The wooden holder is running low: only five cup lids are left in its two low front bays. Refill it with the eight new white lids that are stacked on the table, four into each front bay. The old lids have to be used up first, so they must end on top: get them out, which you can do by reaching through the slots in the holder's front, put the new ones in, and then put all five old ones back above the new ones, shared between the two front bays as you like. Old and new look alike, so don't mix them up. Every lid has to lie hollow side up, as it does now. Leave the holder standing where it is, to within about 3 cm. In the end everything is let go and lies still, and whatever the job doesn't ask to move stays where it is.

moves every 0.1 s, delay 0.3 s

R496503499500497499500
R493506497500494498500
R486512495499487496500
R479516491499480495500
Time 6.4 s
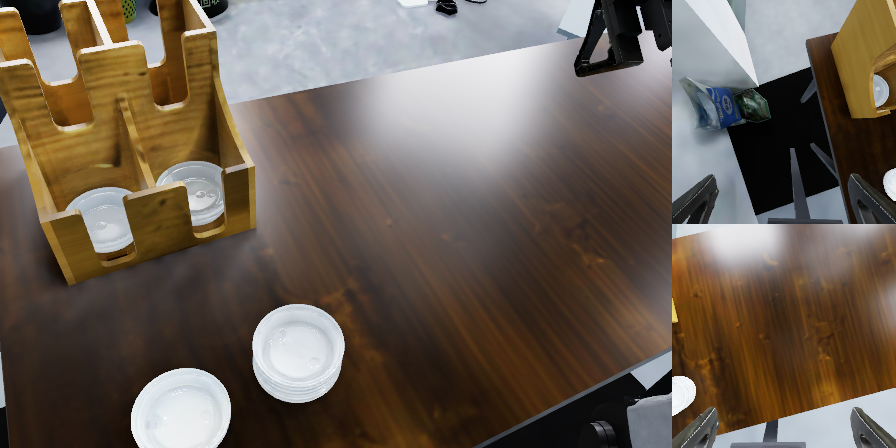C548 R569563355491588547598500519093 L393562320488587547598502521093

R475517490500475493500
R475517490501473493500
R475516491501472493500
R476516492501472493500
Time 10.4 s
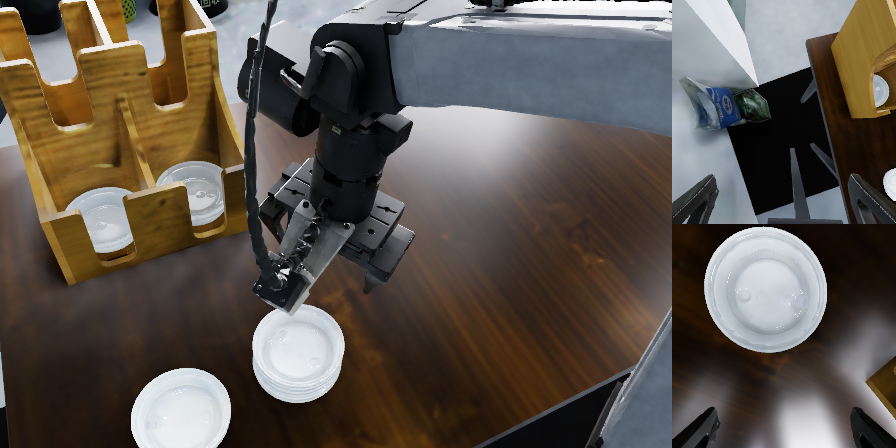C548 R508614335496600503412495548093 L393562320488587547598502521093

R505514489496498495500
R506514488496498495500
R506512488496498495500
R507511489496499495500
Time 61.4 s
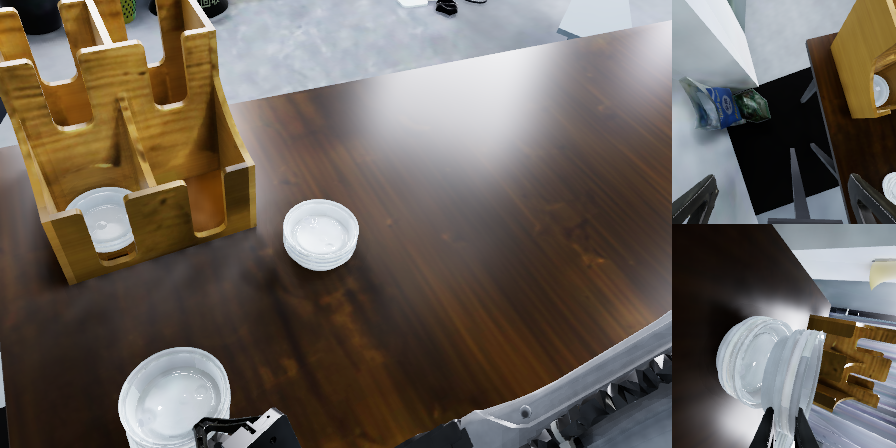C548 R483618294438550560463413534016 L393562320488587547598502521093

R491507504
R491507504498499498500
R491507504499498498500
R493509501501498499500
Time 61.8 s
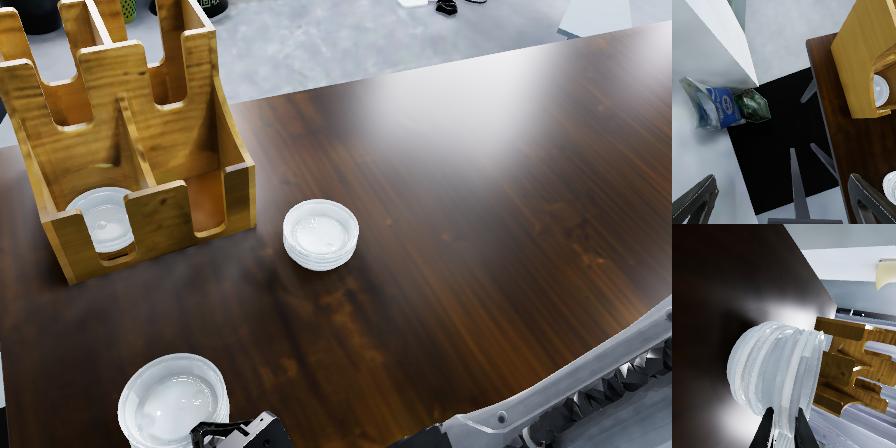C548 R482621295439552560462415535016 L393562320488587547598502521093

R495510499503497501500
R498512498504498502500
R501513498506498503500
R502513498506498502500
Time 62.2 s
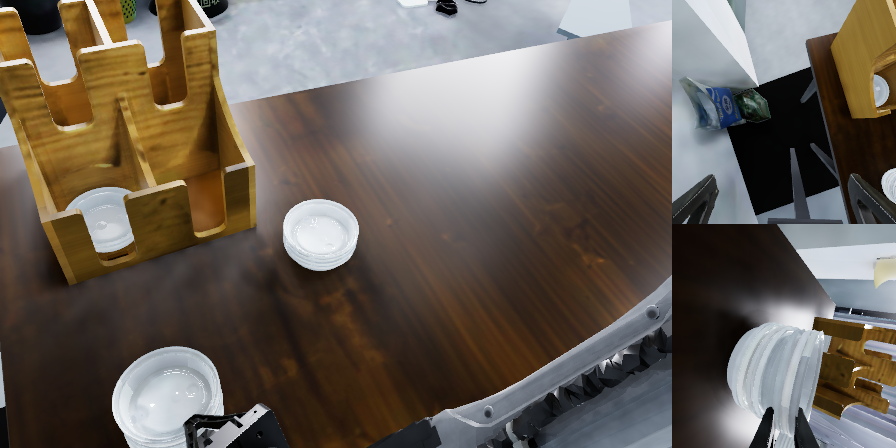C548 R480622296438550560464414535016 L393562320488587547598502521093

R502512497506498502500
R501509498504498500500
R500506498503498499500
R500506498502498498514
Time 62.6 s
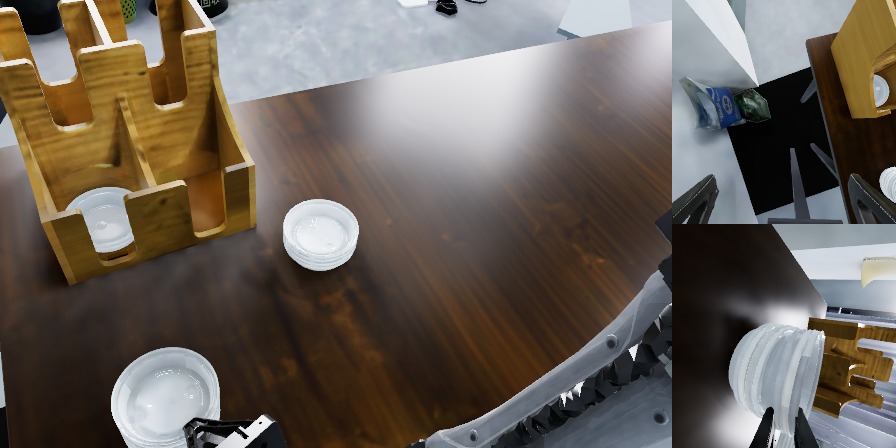C548 R481624296435544562469410531016 L393562320488587547598502521093

R500505498502498497509
R500505498502499497500
R500505499502499497500
R503504496501499497500
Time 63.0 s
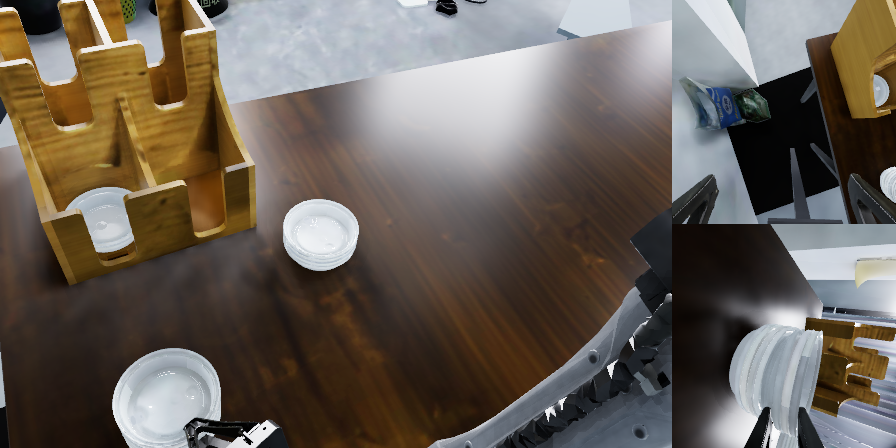C548 R481624296434541563471409530024 L393562320488587547598502521093

R505502494501499497500
R509500491501499497500
R511498490
R510497494
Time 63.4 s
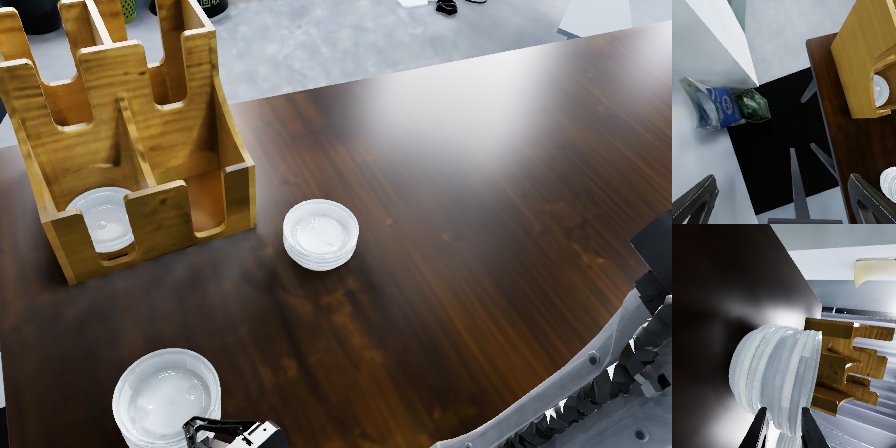C548 R481624295434541563471409529025 L393562320488587547598502521093

R510502495502500499500
R511506497503501499500
R511507495503500500500
R507505495
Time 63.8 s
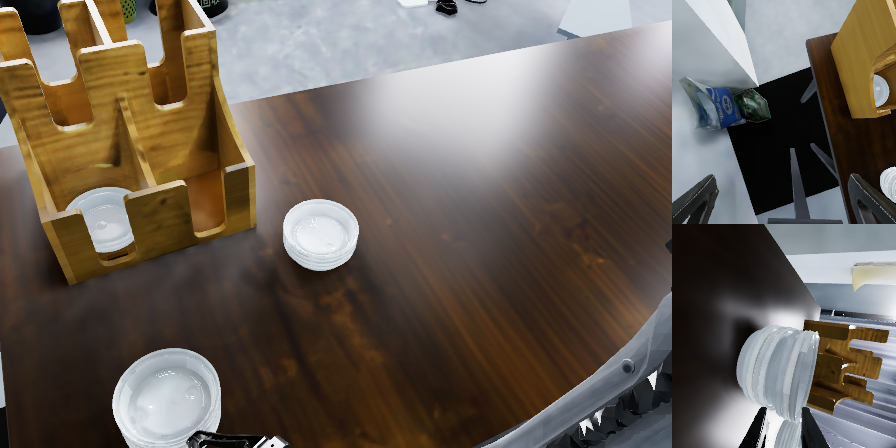C548 R482622292433540562471409528025 L393562320488587547598502521093

R506506496503501502540
R505508497503501503540
R505509497503501502528
R503506499502501501509
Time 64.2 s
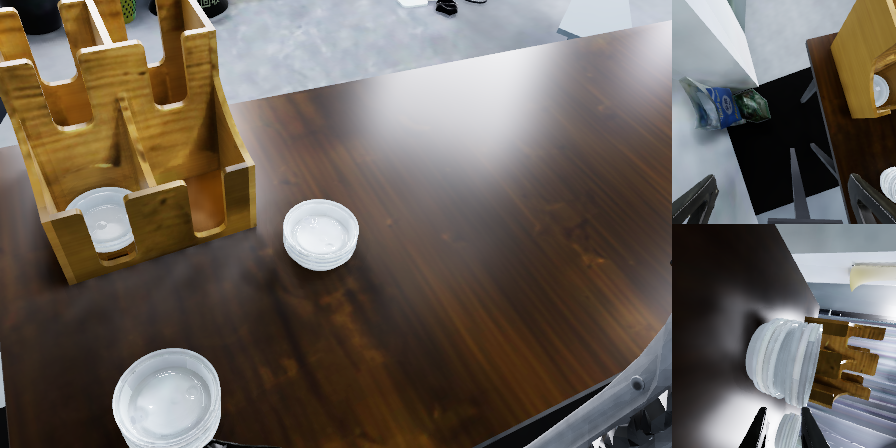C548 R485623291432538563471408526034 L393562320488587547598502521093

R500502499
R500502500
R500503500
R501504500
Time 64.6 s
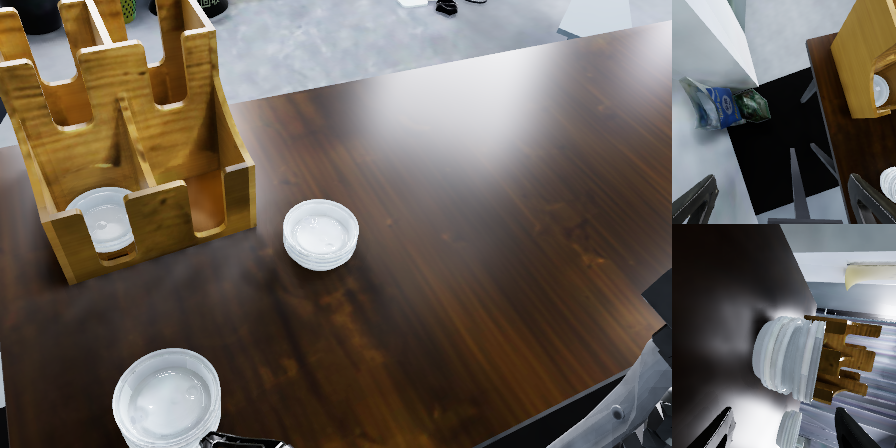C548 R487624290432535564473406523072 L393562320488587547598502521093

R501505499
R501505499
R501505500
R501505500
R501505500
R501505500
R501505500
R501505500
R501504500
R501504500
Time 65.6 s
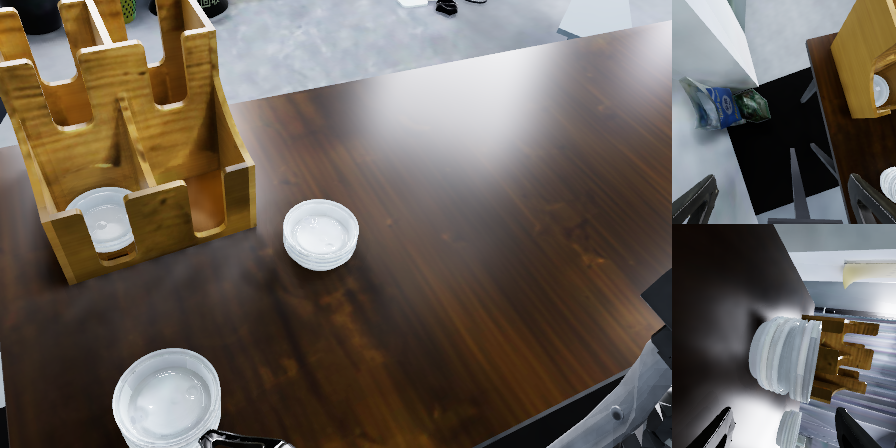C548 R486624290432535565475406524072 L393562320488587547598502521093

R501504500
R501504500
R501504500
R501504500
R501504500
R501504500
R501503499
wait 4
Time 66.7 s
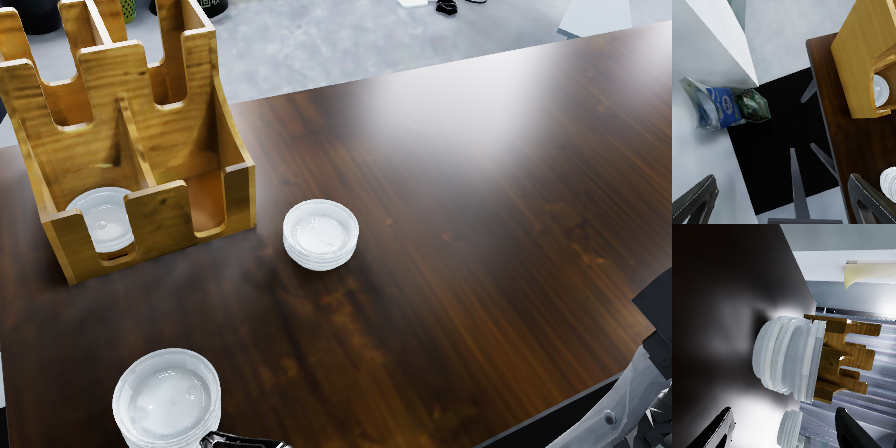C548 R487625290432535565474406523072 L393562320488587547598502521093

R498503503
R496505505
R493507508
R490508510
R488508511
R486507510
R485504508499497501500
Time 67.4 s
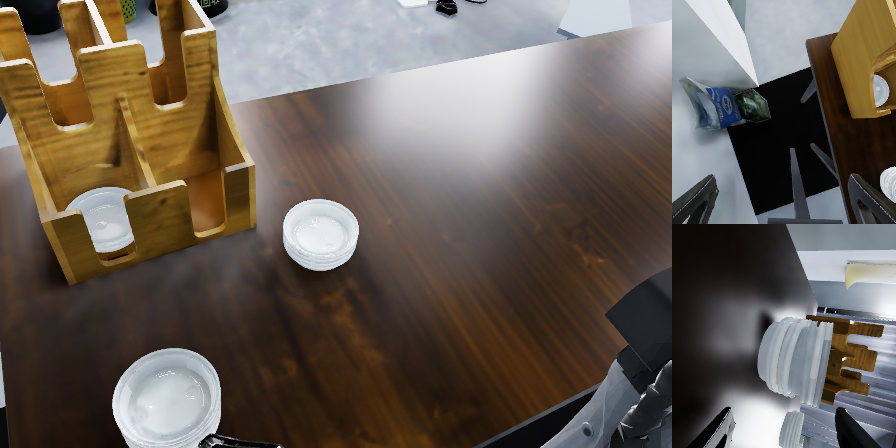C548 R486627291433535565473406523072 L393562320488587547598502521093

R486504508499497499500
R486504508499496498500
R485505508499496497500
R485505507500496497500
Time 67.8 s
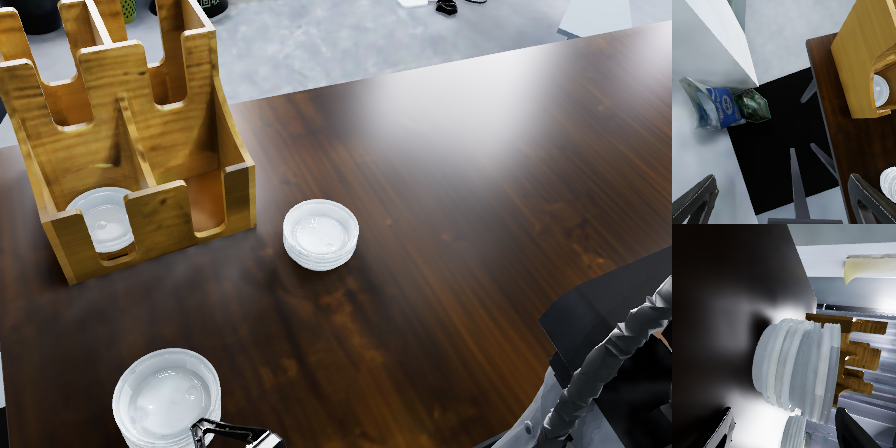C548 R483628294433533567477406523072 L393562320488587547598502521093

R486505505500496497500
R489505502499496497500
R493501500501496498500
R495498499502496499500
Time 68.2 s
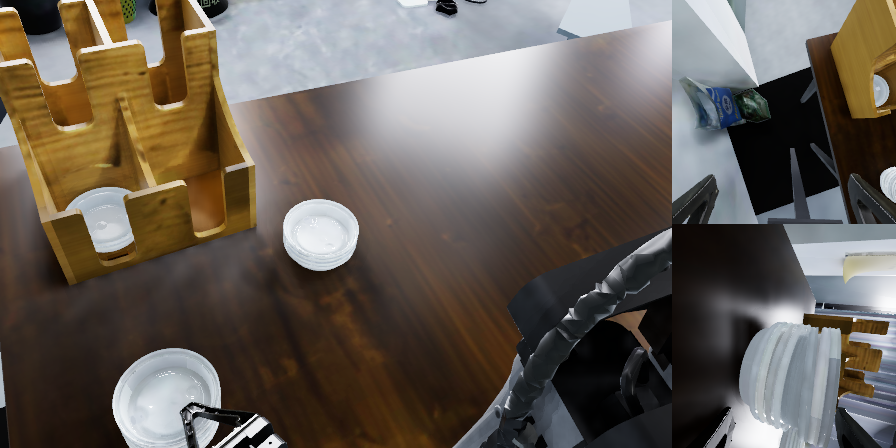C548 R480628298433532567477405523072 L393562320488587547598502521093

R495496498503496500495
R496495498503497502495
R497495498503497502494
R498494500503498503494
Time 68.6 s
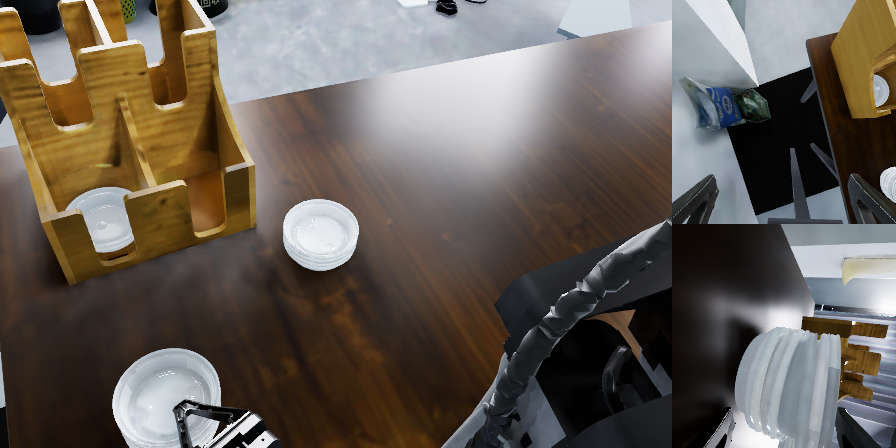C548 R479628298433532567477405522071 L393562320488587547598502521093

R498494500502499502494
R498495500502499502494
R497496499501499501494
R498496499501499501494
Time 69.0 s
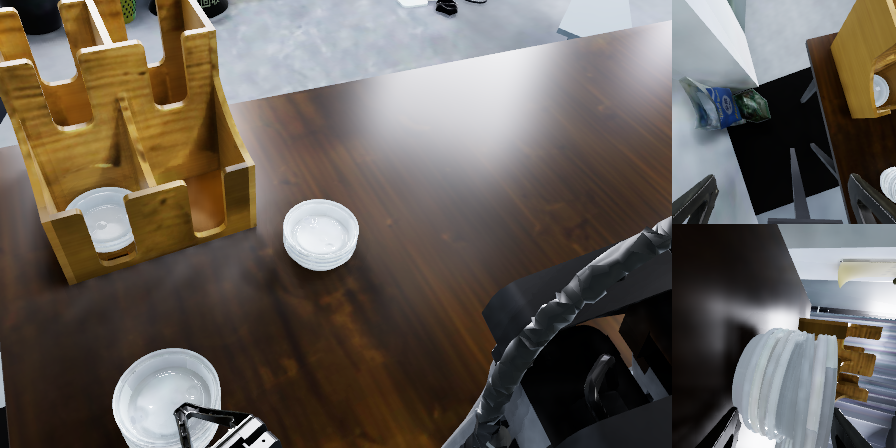C548 R479628298431530566478405519063 L393562320488587547598502521093

R498497499501499501494
R498497499501499501494
R498497499501499501494
R498497499501499501494
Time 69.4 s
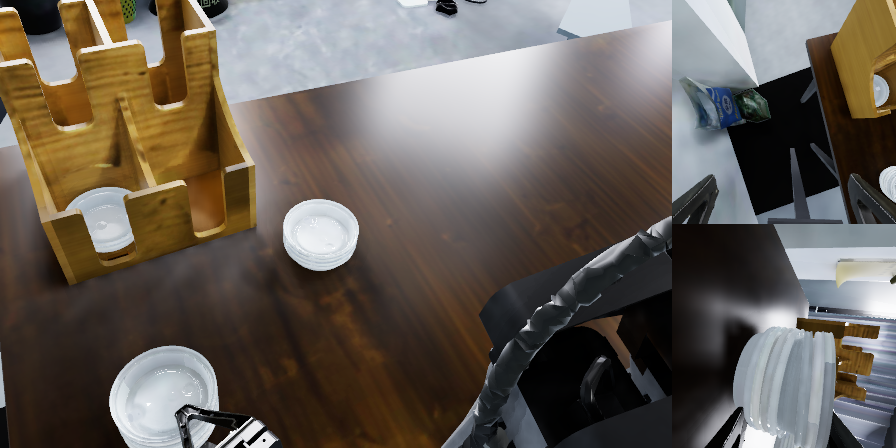C548 R479627298431529567478404519056 L393562320488587547598502521093

R498497499501499500494
R499498499501499500494
R499498499501499500494
R499498500501499500494
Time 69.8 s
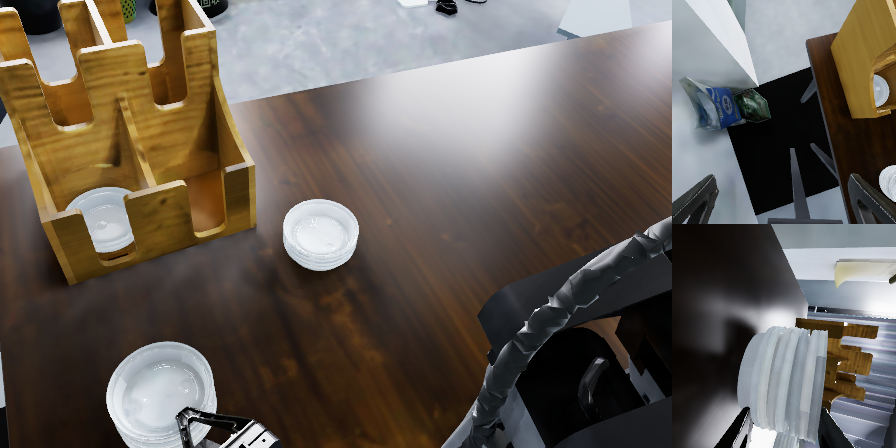C548 R479627298431528567479404519046 L393562320488587547598502521093

R499498500500499500494
R499498500500499500494
R499498500500499500495
R499498500500499501495
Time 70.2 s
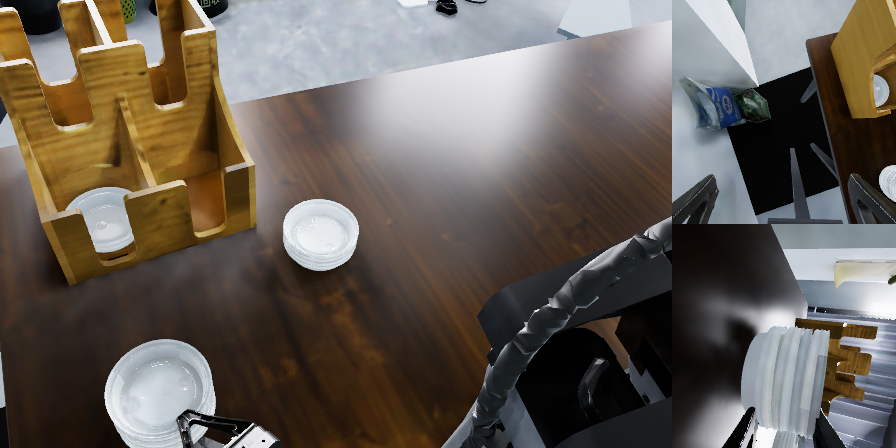C548 R479627298431528567479404518040 L393562320488587547598502521093

R498498500500499501507
R498498499
R498498499
R498498499
R498498499
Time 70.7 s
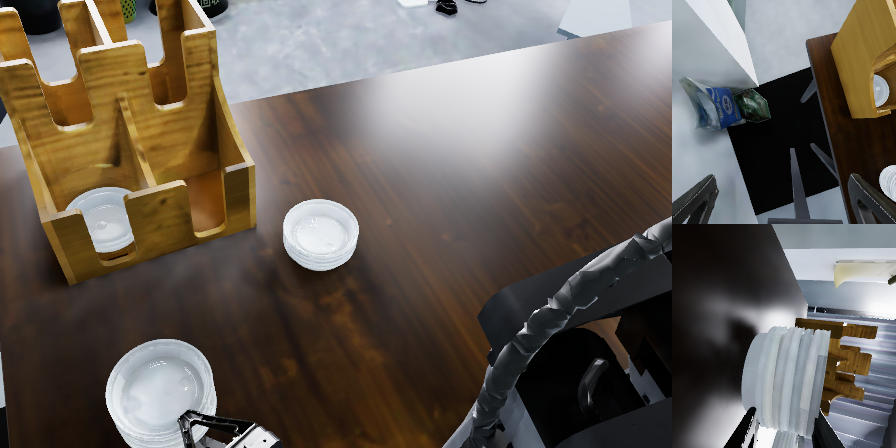C548 R479627298431528567479404518039 L393562320488587547598502521093

R498498500
R498498499
R498498499
R498498499
R498498500
R498498500
R498499499
R498499499
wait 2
R498499500
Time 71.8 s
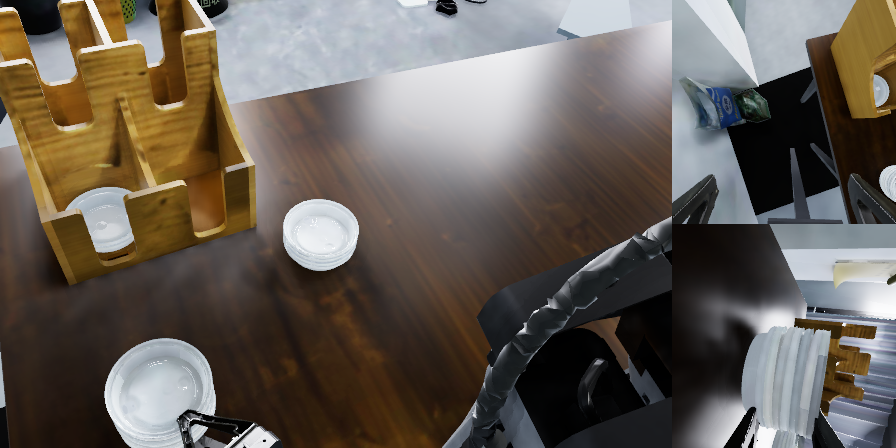C548 R479627298431528567479404518039 L393562320488587547598502521093

R498499500
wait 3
R499494500
R499489500
R498474502
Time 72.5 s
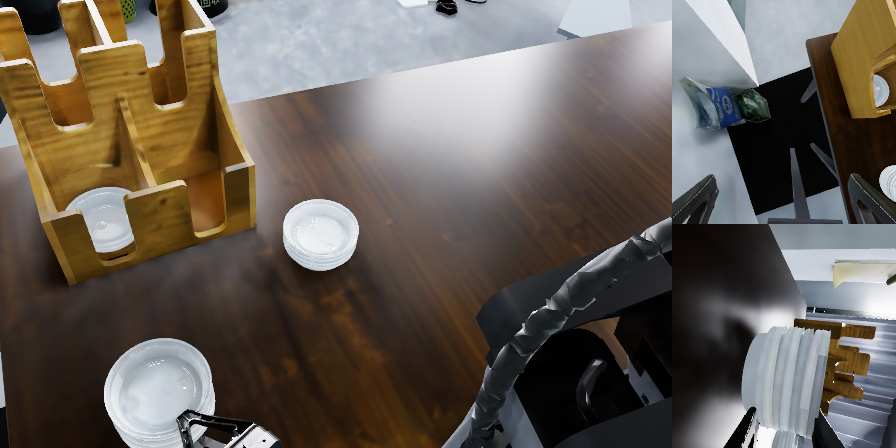C548 R479627298431527567479404518039 L393562320488587547598502521093

R496460505
R497451515500503501500
R498451526500505500500
R503463535501507497500
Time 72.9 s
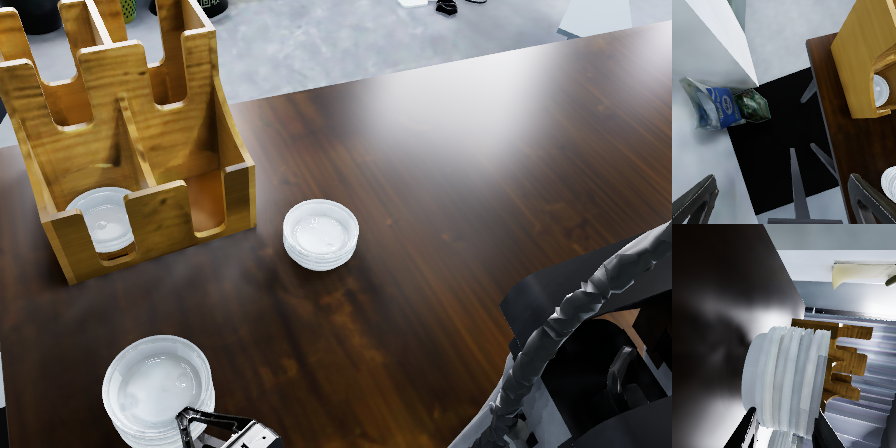C548 R479625298430528566479404517039 L393562320488587547598502521093

R507473538502508496500
R508479538502508496500
R504486525501505497500
R503481525501505500500
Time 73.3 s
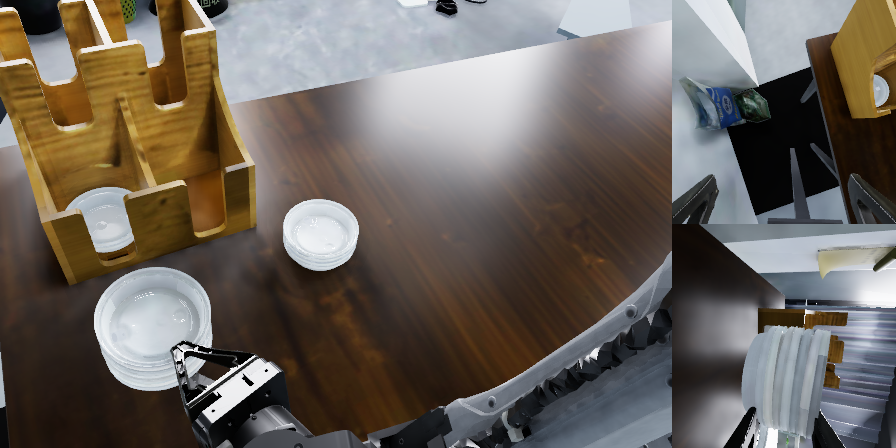C548 R479608306434524571485403519039 L393562320488587547598502521093

R503476529500505502500
R505471538501507503500
R502474528500505504500
R501475526501505503500
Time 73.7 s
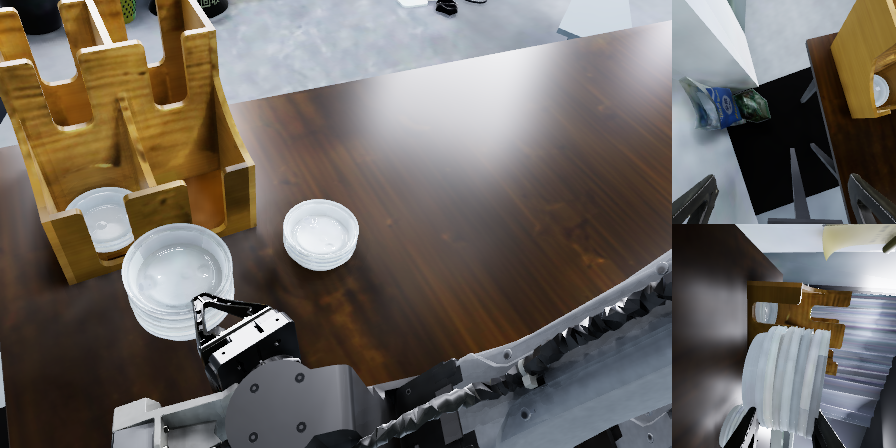C548 R481605316441526576482403519039 L393562320488587547598502521093

R502476529501505503500
R503473534501506503500
R501472540501507504500
R496474540501505504500
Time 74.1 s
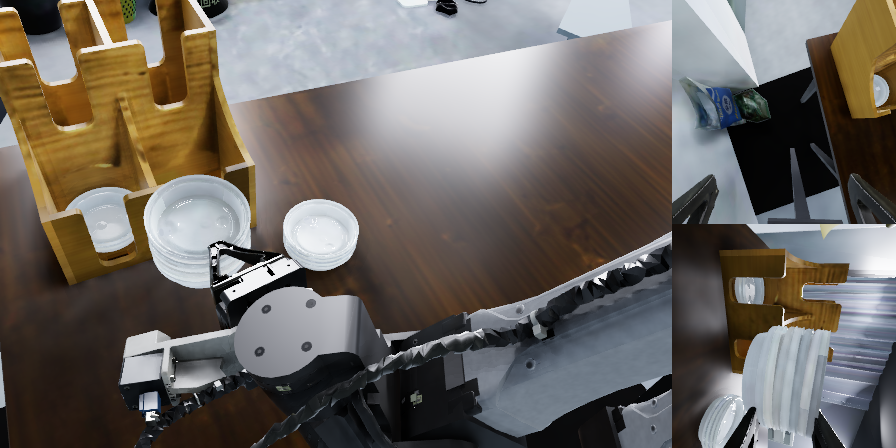C548 R483601325446524581485403519039 L393562320488587547598502521093

R494479533501503503500
R489487533
R484492534500499501500
R485492526
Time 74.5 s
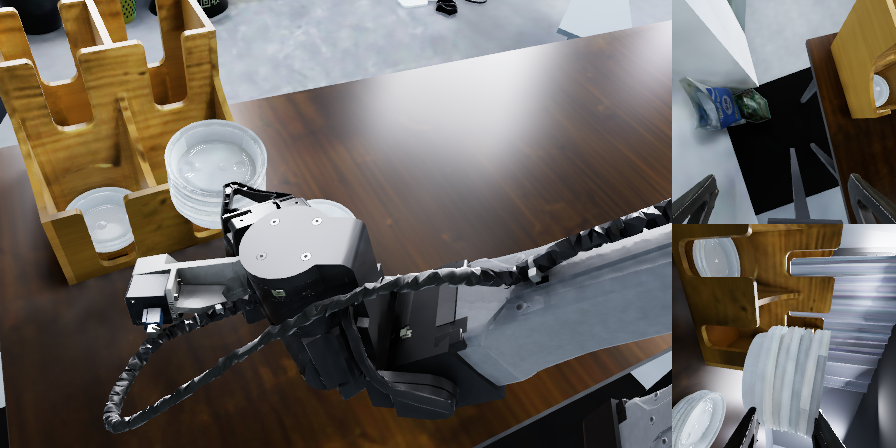C548 R485595339454522586490402519039 L393562320488587547598502521093

R482490525501498504500
R481489524501498504500
R482489520501498505500
R485488521501498505500
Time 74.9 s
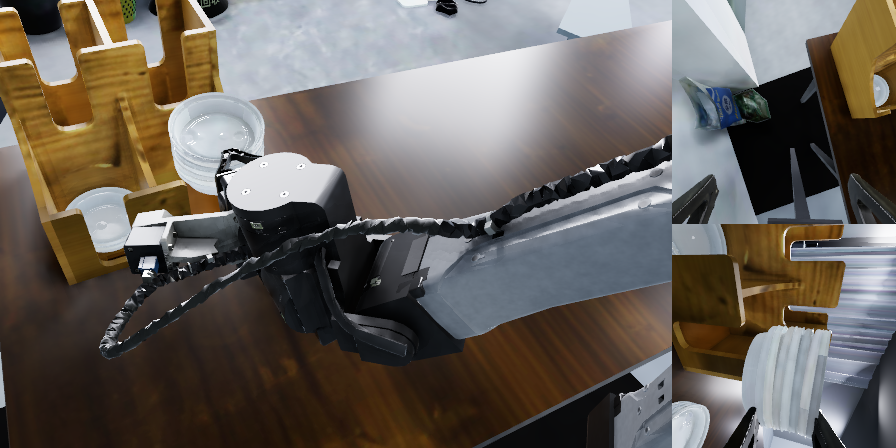C548 R483596349458524587488403521039 L393562320488587547598502521093

R486489519501498504500
R486488518501498504500
R487489517501498504500
R488489514501498504500
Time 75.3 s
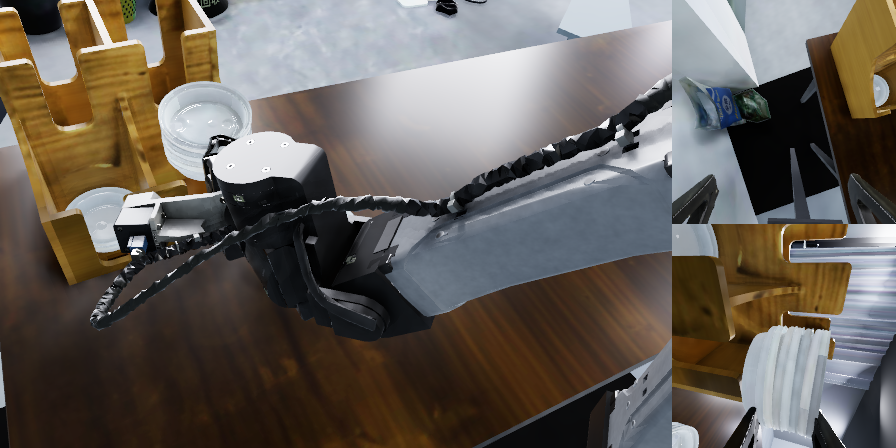C548 R479597355457524587488403521039 L393562320488587547598502521093

R489489513502499504500
R491488511502499504500
R491488511502499504500
R492487512501499504500
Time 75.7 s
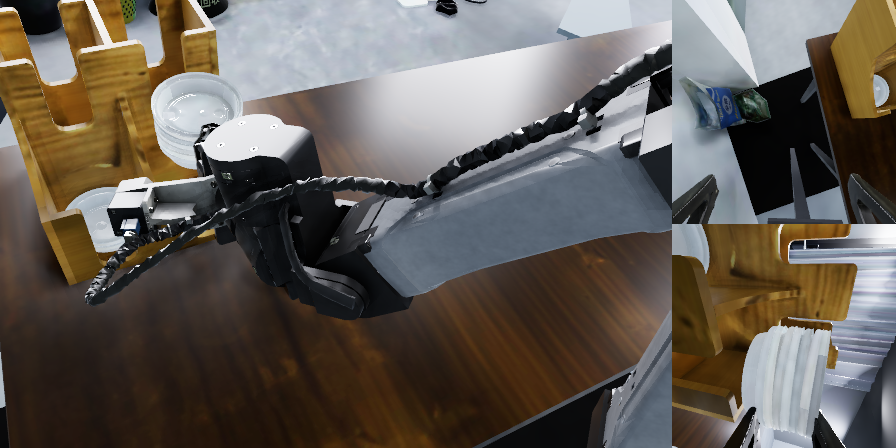C548 R477597360457524587488403521039 L393562320488587547598502521093

R491487512501499504500
R493488510501499504500
R493490509501499503500
R495491507501499503500
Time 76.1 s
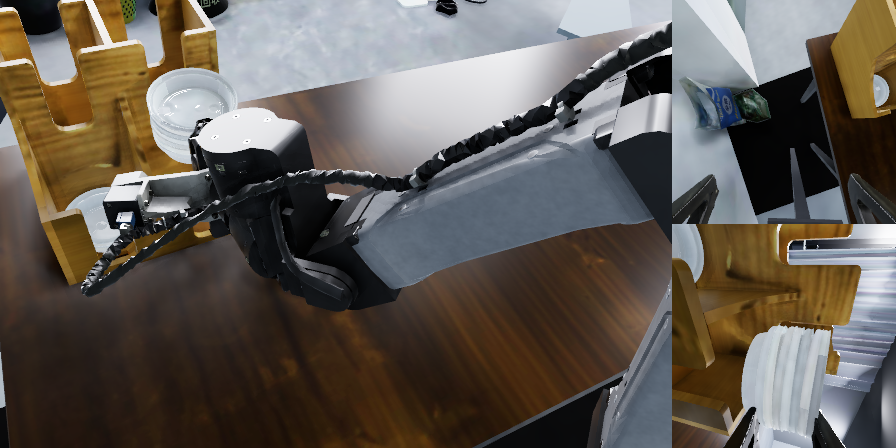C548 R475598362457524587488403521039 L393562320488587547598502521093

R495489506501499503500
R496488505501499504500
R496488505502499504500
R496488505502500504500
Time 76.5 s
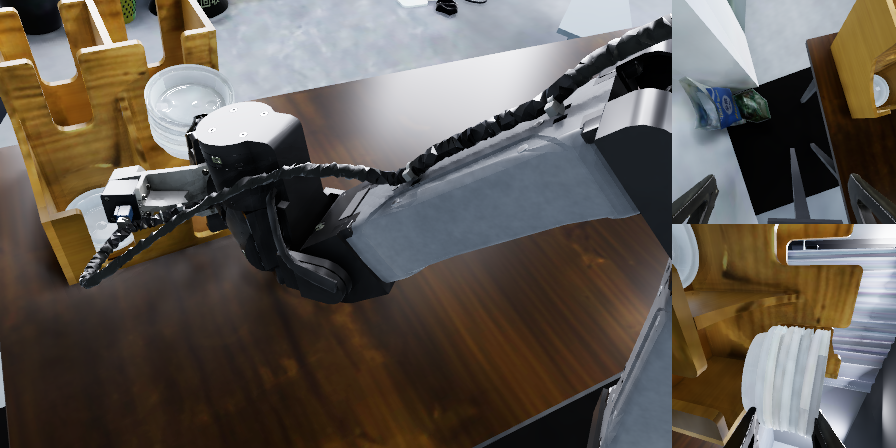C548 R474598363456524587488403521039 L393562320488587547598502521093

R496488505501500503500
R496489504501500503500
R496489504501500503500
R497490504501500503500
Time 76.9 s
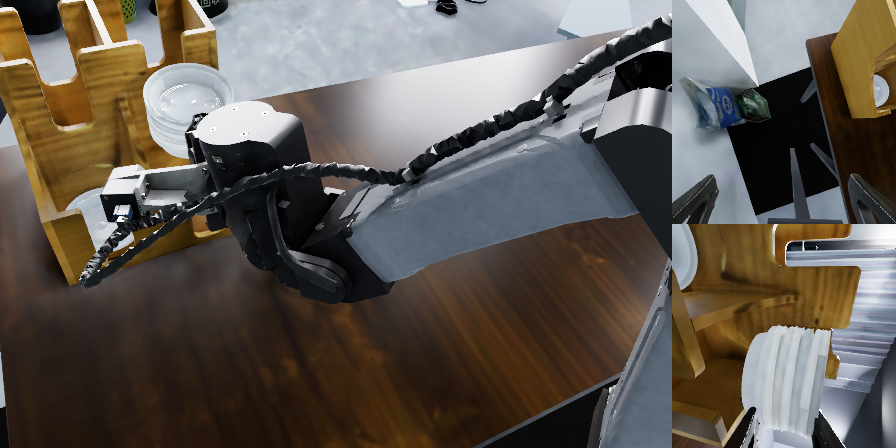C548 R474598363456524587489403521039 L393562320488587547598502521093

R497490504501499503500
R496490504501499503500
R497490504501499503500
R497490504
R497490504501500503500
R497490504501500503500
R497490504501500503500
R497490504501500503500
R497490504501500503500
R497490504
R498491504
R498492504
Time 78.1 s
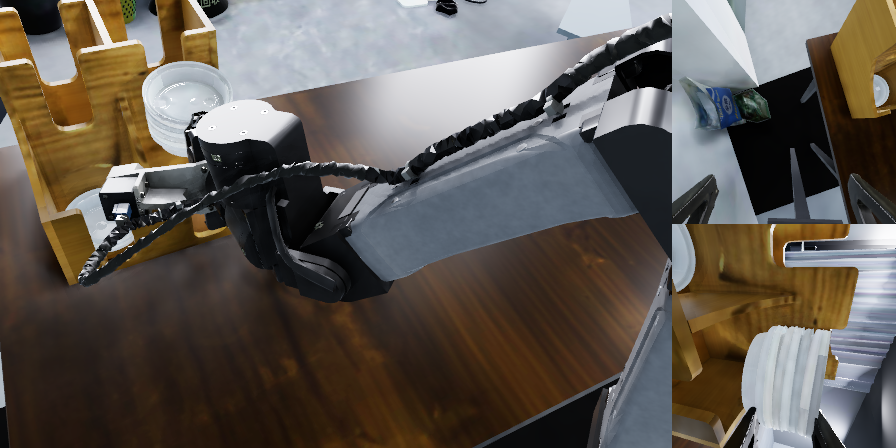C548 R474597364456523587489403520039 L393562320488587547598502521093

R498492504
R498492504
R498492503
R498492504
R498499502502499502500
R497506501502499501500
R497520501
R499534500
R500543499
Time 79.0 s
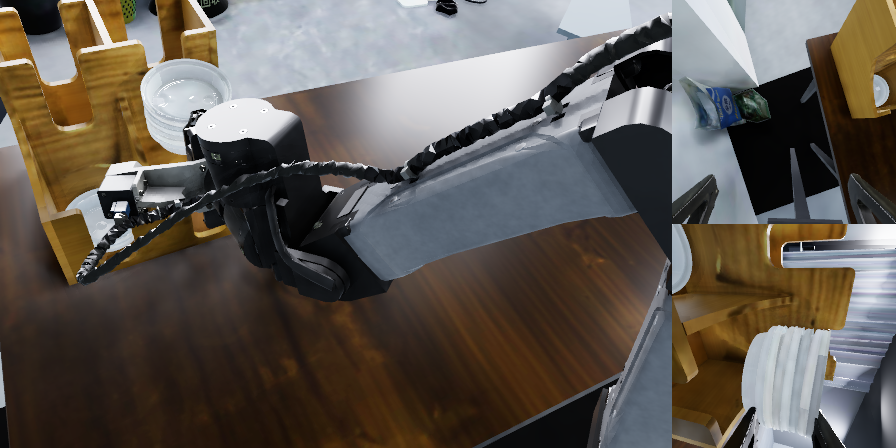C548 R474597364456523587490403520039 L393562320488587547598502521093

R501542499
R499522499502499503500
R499514500503499505500
R498510500503499506500
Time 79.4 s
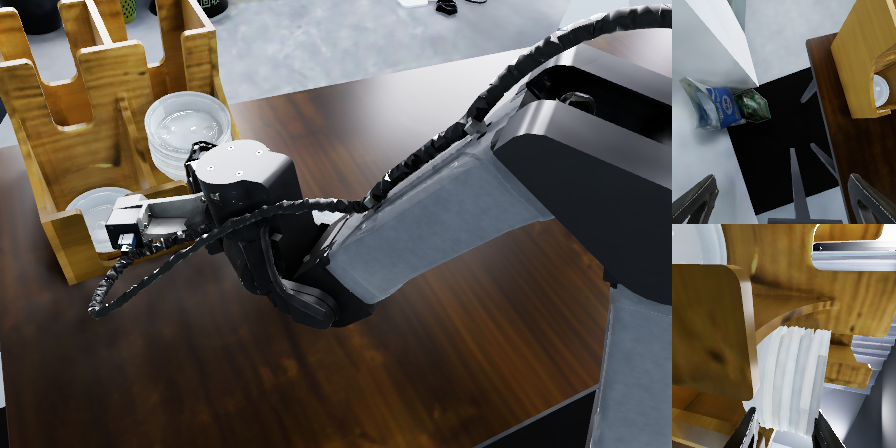C548 R473610364456524586487403520039 L393562320488587547598502521093

R498516500502499504500
R500515499
R500512499
R500508499501499503500
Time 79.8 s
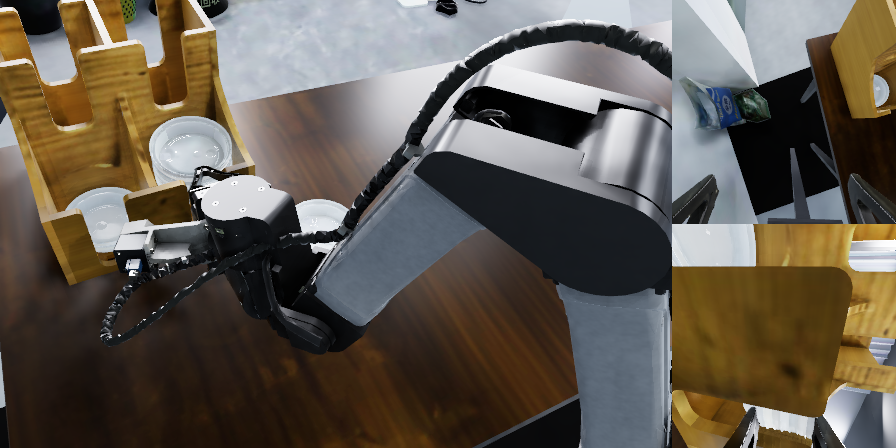C548 R473618364455522587488403519039 L393562320488587547598502521093

R500509499
R500510499
R500508499
R500508499
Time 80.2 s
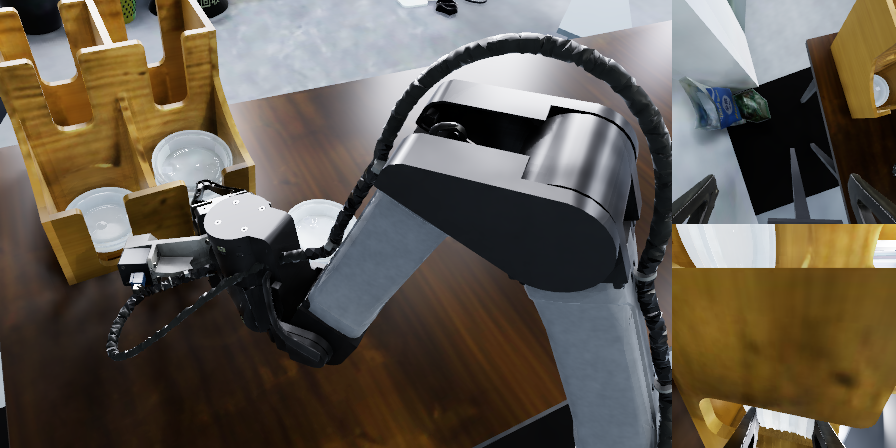C548 R473622364455522587489402519039 L393562320488587547598502521093

R500506499
R500504499
R500502499
R500501498500499501515
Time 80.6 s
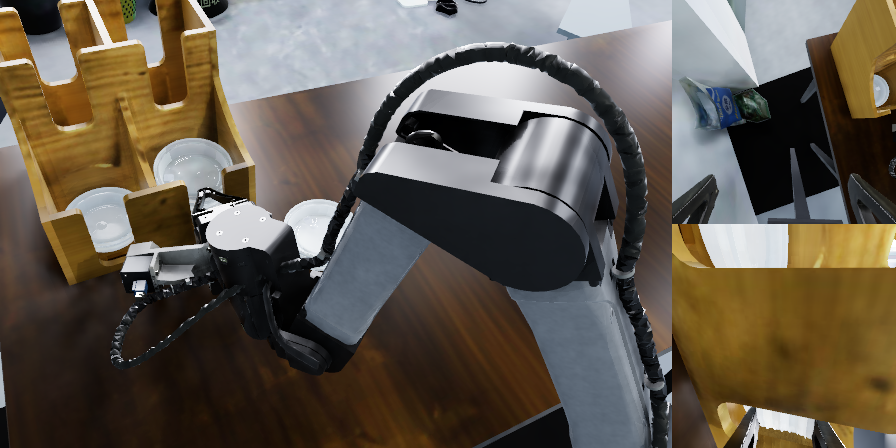C548 R473625364455521587489402518039 L393562320488587547598502521093

R501502498500499501515
R501504497500499500509
R502505497
R502506497
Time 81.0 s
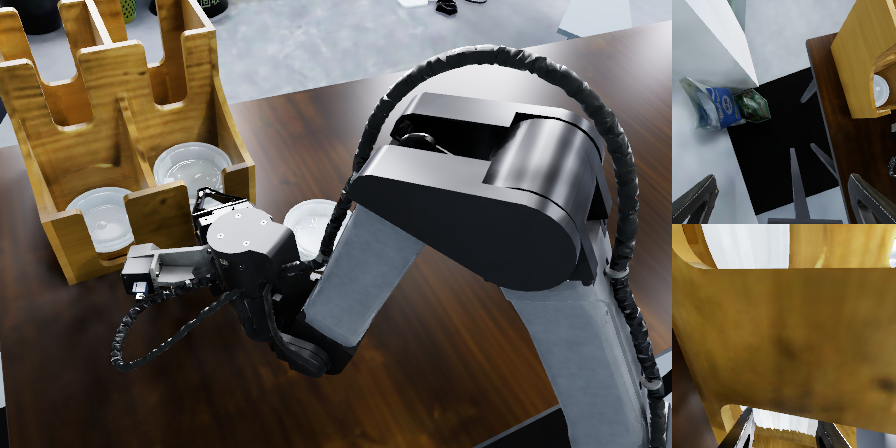C548 R473625364455520587490402518048 L393562320488587547598502521093

R503505498
R502505498
R502505498
R502505498
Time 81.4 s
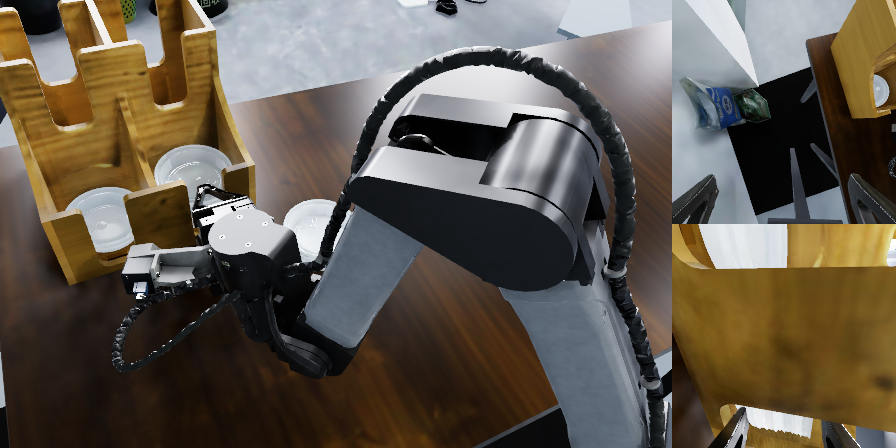C548 R473625364455520587491402518053 L393562320488587547598502521093

R502505498
R502505498
R502505498
R503505498
R502504498
R501503499
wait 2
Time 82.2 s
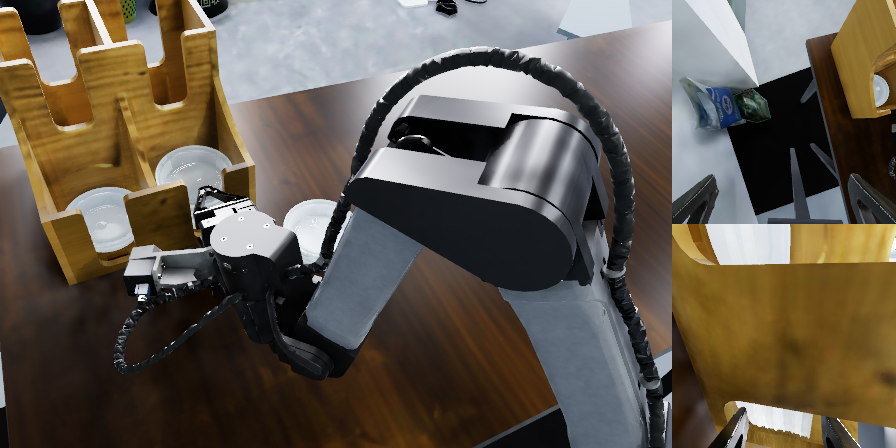C548 R474626364455520587490402518053 L393562320488587547598502521093

R500502499
R499502499
R500502499
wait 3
R502499495
R504496491
R507491485
R509484480
R510475475
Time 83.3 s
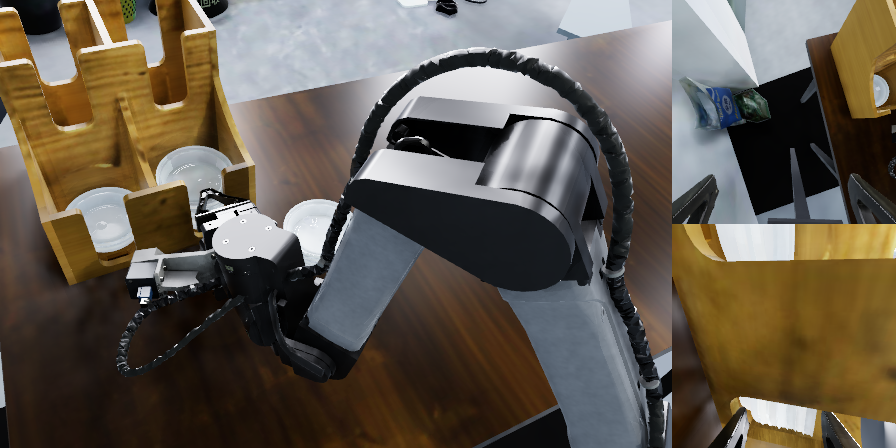C548 R474627363455521587490402518053 L393562320488587547598502521093

R509465475501502502500
R499465478500503503470
R490472480499503502470
R479483481497503500484
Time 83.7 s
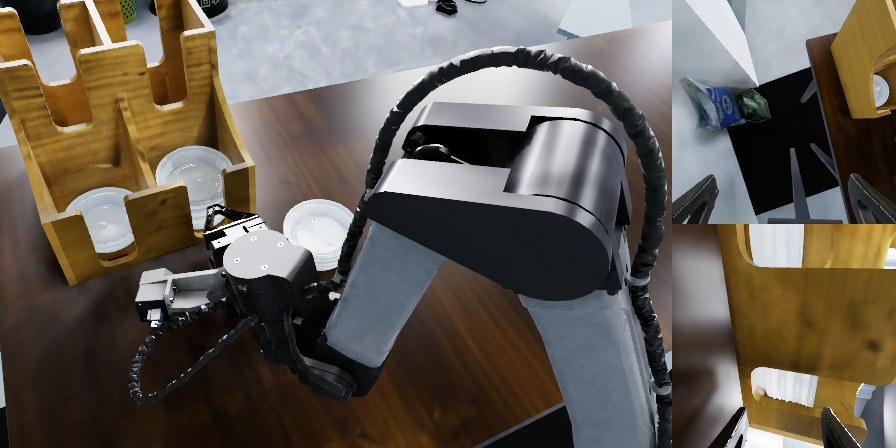C548 R477625356453523585487403518053 L393562320488587547598502521093

R470487481496504499500
R476487488497504500500
R478489488496504500500
R479493488496505498500
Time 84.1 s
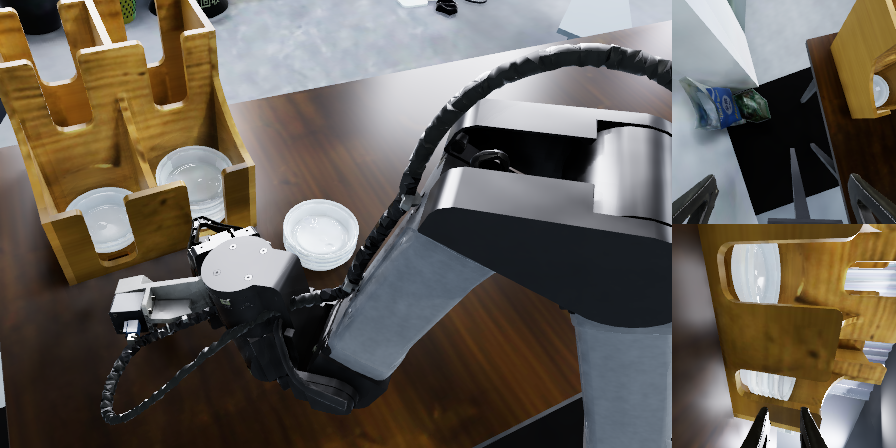C548 R474619350452522585487403518024 L393562320488587547598502521093

R474493486496505498500
R472494485496504499500
R485502490497504497500
R491510498497504496500
